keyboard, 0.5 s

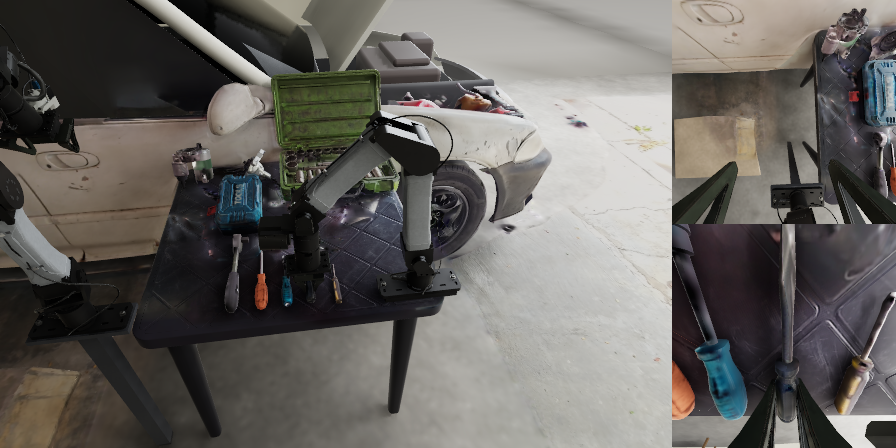R -66 711 616, 0 100 -1, 99 0 15, 20. L -650 421 782, -5 90 43, 99 0 12, 92. Camera 730, 0 64 77, 100 0 0

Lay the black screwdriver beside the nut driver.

R> x20
